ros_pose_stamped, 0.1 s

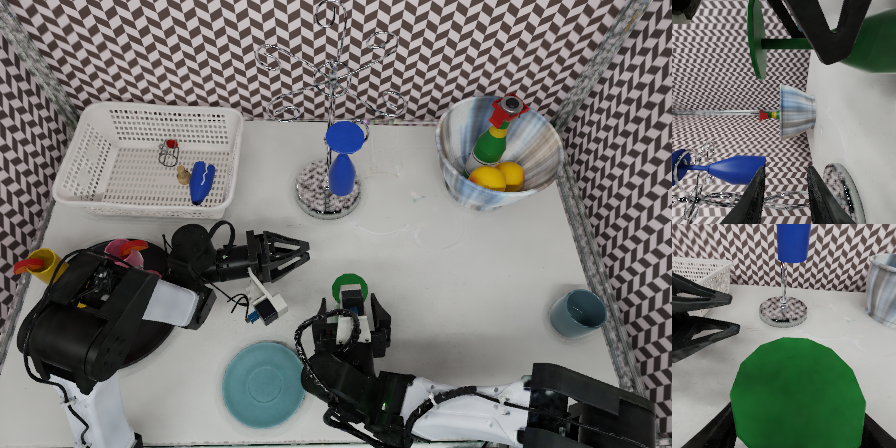R 252 -47 104, 95 4 -31, 6 -100 5, 79. L 338 34 126, 18 -98 -1, -1 1 -100, 35. Camera -12 4 851, 49 -4 -87, -2 -100 3
right_pose: {position: {x: 0.2522, y: -0.0468, z: 0.1043}, orientation: {x: 0.809, y: 0.038, z: 0.587, w: 0.003}}
right_gripper: {position: 0.0788}
left_pose: {position: {x: 0.3383, y: 0.0343, z: 0.1259}, orientation: {x: -0.068, y: 0.708, z: -0.701, w: 0.060}}
left_gripper: {position: 0.0353}

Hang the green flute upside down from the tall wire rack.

right_pose: {position: {x: 0.2543, y: -0.0440, z: 0.1127}, orientation: {x: 0.807, y: 0.028, z: 0.590, w: -0.010}}
right_gripper: {position: 0.0804}
left_pose: {position: {x: 0.3384, y: 0.0343, z: 0.1260}, orientation: {x: -0.068, y: 0.708, z: -0.701, w: 0.061}}
left_gripper: {position: 0.0359}
